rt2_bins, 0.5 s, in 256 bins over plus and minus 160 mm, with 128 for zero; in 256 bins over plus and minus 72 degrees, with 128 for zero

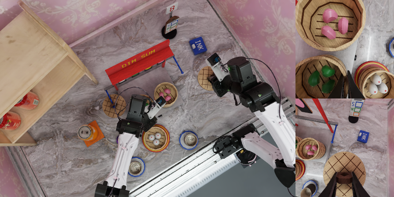R 275 -302 219, 56 7 -83, 13 -99 0, 30. L 290 -36 83, 7 -47 -88, -99 -16 1, 8. Camera 186 39 1144, 15 -9 -98, -51 -86 0

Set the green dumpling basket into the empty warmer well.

0 128 128 128 128 128 128 212 128 128 128 129 128 128 255
